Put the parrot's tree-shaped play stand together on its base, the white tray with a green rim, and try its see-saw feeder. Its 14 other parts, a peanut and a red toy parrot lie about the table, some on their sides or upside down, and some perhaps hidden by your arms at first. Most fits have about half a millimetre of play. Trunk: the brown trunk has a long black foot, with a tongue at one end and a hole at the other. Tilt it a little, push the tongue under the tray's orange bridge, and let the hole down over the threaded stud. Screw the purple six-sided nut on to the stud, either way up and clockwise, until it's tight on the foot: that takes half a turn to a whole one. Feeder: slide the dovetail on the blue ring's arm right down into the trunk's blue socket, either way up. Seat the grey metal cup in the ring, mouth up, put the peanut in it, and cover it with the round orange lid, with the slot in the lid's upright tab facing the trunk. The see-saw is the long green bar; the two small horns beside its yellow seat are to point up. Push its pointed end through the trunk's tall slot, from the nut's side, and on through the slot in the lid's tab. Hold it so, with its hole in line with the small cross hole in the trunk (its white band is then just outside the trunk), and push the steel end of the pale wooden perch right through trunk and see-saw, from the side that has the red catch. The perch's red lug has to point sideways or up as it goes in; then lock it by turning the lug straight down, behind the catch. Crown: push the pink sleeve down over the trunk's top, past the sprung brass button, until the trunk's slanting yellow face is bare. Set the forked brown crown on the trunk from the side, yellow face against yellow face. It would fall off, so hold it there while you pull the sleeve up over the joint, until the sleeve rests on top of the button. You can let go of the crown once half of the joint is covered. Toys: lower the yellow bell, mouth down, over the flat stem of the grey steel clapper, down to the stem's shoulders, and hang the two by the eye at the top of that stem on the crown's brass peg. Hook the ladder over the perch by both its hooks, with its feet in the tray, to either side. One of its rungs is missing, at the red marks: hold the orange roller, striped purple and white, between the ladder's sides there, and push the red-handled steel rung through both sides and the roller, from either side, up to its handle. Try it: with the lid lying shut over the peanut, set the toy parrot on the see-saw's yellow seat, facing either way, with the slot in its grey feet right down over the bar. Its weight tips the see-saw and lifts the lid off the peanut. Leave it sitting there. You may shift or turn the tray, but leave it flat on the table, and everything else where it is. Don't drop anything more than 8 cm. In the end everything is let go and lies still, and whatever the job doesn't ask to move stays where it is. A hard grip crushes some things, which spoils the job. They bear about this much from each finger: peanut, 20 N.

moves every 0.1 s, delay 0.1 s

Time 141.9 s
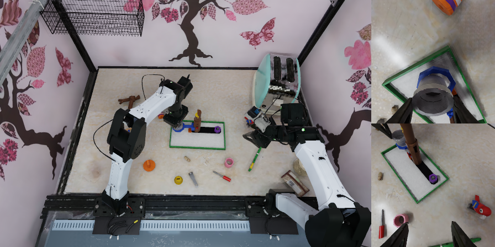C560 R560686350449574543565500576056 L490713372505600500554497584051

L503522504
L503522504
L502522504
L502522504
L500500500
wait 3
L501498501
L501494501
L501493502497500501490
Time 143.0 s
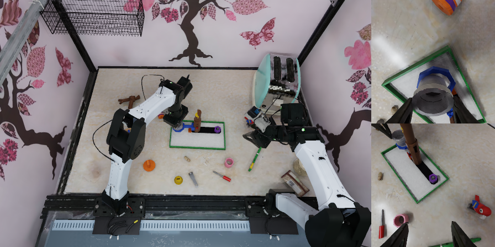C560 R560686350449574543565500576056 L489712372506600500554497584051

L503493504495500503490
L504492506493500504490
L502493503491500505490
L499497499493500504490
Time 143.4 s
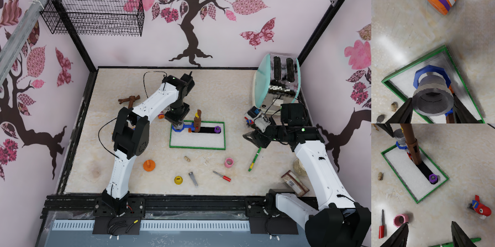C560 R560686350449574543565500576056 L491711374503600495554502584051

L497501495495500503490
L496502493497500502490
L498501497
L499501498
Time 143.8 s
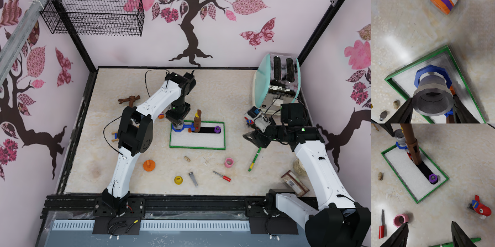C560 R560686350449574543565500576056 L491712374500600491554508584051

hold
hold
L498499499
L498498499499500501490
L498497499
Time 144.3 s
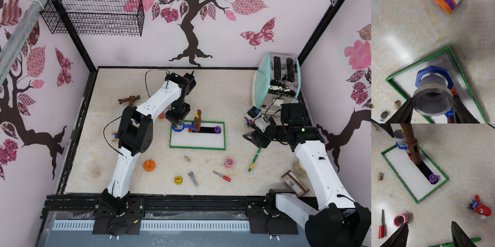C560 R560686350449574543565500576056 L491712374499599490554509584051

L499497500
L500497501
L501498502
L501498503
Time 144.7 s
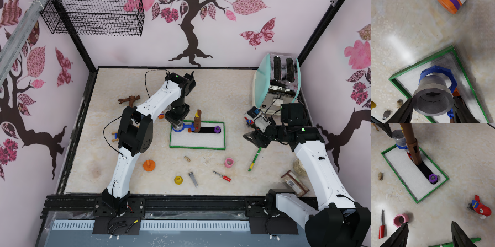C560 R560686350449574543565500576056 L490712373499599488554510584051

L501498503
L501498503
hold
hold
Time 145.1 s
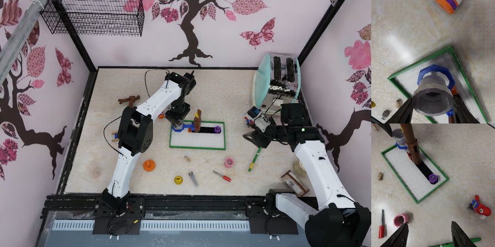C560 R560686350449574543565500576056 L490711373499599489554509584051

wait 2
L500501500
L500502500
L500503500
L500504500
L500505501501499500490
L500506501502499499490
L501507502503500499490
L501505503504499498490
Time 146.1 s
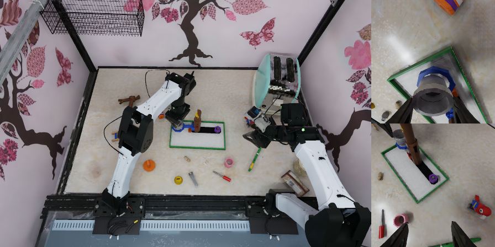C560 R560686350449574543565500576056 L490713373498599489554510584051

L501503503507499497490
L500504502508499496490
L501506502509499495490
L500509502509499495490
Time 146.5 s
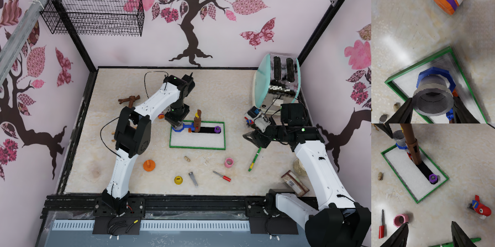C560 R560686350449574543565500576056 L490713373501600494554505584051

L501512502507499496490
L501515503504499498490
L501517503
L501520503
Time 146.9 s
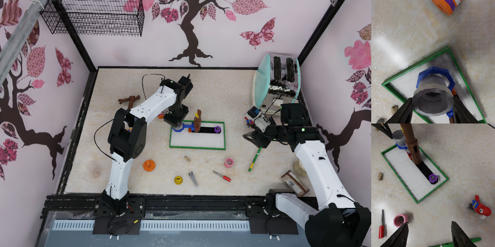C560 R560686350449574543565500576056 L490713373505600499554498584051

L501523502
L501523502
L501523502
L501523502
